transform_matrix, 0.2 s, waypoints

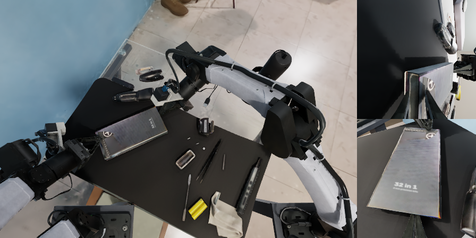R 332 127 20, -47 69 -55, 83 55 -2, 0. L 235 326 27, 65 -49 -58, 29 -54 79, 20. Camera 118 85 587, 32 -2 -95, -1 -100 2
right matrix: -0.295 0.832 -0.469 0.332 0.467 0.554 0.689 0.127 0.834 -0.016 -0.552 0.020; gripper: 0.000
left matrix: 0.698 0.290 0.654 0.235 0.684 -0.539 -0.491 0.326 0.210 0.791 -0.575 0.027; gripper: 0.020

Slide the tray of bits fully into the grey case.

right matrix: -0.297 0.833 -0.466 0.331 0.469 0.553 0.689 0.131 0.832 -0.014 -0.555 0.017
